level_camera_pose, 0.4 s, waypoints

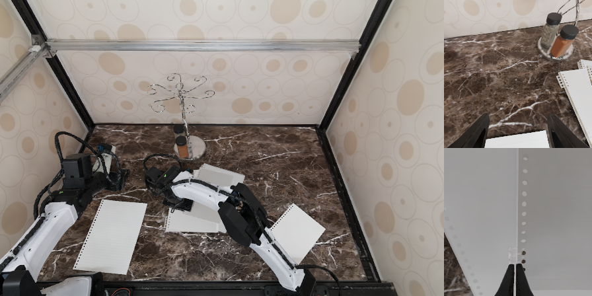R -130 846 424, 7 97 23, 96 -1 -27, 5. L -346 705 478, 17 60 78, 98 -1 -21, 67. Camera 886, 1 77 64, 100 -1 0
R467712356507597523596499473005 L413676370517560578598499479067

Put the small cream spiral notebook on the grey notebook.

R464710350503597524600499495000
